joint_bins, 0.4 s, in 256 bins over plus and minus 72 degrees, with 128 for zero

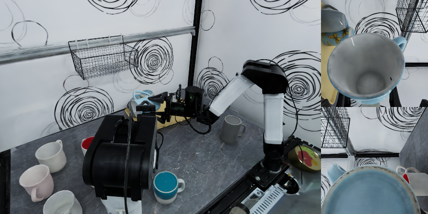R joints 30 106 45 60 -12 91, 418 -20 201, 74 67 0, -1 1 -100, 75. L joints -40 98 36 63 -11 -90, 376 31 209, 87 -49 2, -1 0 100, 94. Camera -140 326 615, 69 -49 -54, -58 -82 0

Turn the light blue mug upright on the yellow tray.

128 128 128 128 128 128 92 130 141 146 123 129 128 255
